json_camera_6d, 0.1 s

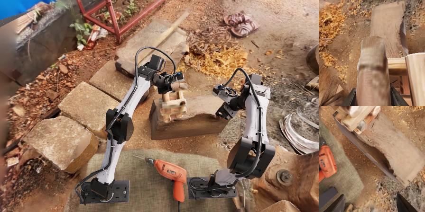R 291 13 909, -32 20 93, 65 -66 37, 66. L 69 -98 1018, 64 20 74, 13 93 -35, 42. Camera 1310, -1 -48 -88
{"right": {"position": [0.291, 0.013, 0.909], "rotation": [-0.688, -0.720, -0.086, 0.649, -0.665, 0.370], "gripper": 0.066}, "left": {"position": [0.069, -0.098, 1.018], "rotation": [0.758, -0.320, -0.568, 0.125, 0.927, -0.355], "gripper": 0.042}}

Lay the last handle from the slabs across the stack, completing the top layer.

{"right": {"position": [0.291, 0.013, 0.909], "rotation": [-0.688, -0.720, -0.087, 0.649, -0.665, 0.369], "gripper": 0.066}, "left": {"position": [0.070, -0.098, 1.017], "rotation": [0.757, -0.319, -0.571, 0.126, 0.928, -0.351], "gripper": 0.000}}
